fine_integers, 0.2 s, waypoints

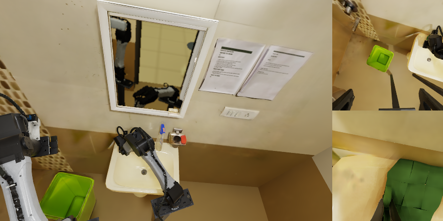R 479 -84 6, 55 -17 -81, -18 -98 8, 9. L 275 269 519, 50 0 -86, -3 -100 -2, 93. Camera -146 18 1177, 57 -32 -75, -31 -94 16
47921,-8434,601,28625,-2203,8956,911,27530,26935,51854,-30188,534,-8147,9320

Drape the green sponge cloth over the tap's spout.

47212,-8448,546,28757,-2044,8586,0,27533,26932,51849,-30190,537,-8146,9320
